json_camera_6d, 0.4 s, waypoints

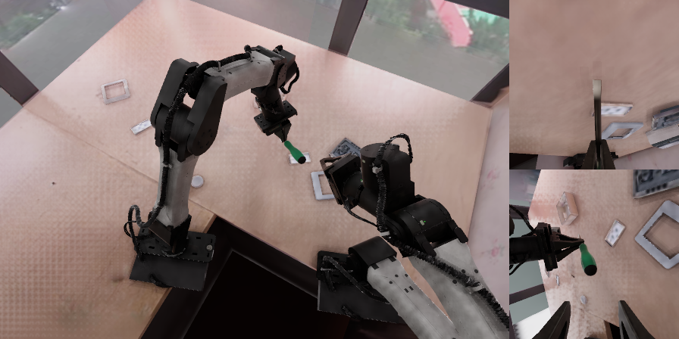R 167 1 622, -31 -32 89, 45 78 44, 45. L 79 -90 784, 31 61 73, 87 -49 4, 4. Camera 733, 0 -45 -90
{"right": {"position": [0.167, 0.001, 0.622], "rotation": [0.839, -0.536, 0.095, 0.449, 0.780, 0.436], "gripper": 0.045}, "left": {"position": [0.079, -0.090, 0.784], "rotation": [-0.377, -0.621, 0.687, 0.873, -0.486, 0.040], "gripper": 0.004}}

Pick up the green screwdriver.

{"right": {"position": [0.164, -0.019, 0.606], "rotation": [0.828, -0.561, 0.010, 0.466, 0.696, 0.546], "gripper": 0.044}, "left": {"position": [0.115, -0.091, 0.759], "rotation": [-0.405, -0.567, 0.717, 0.831, -0.556, 0.030], "gripper": 0.000}}
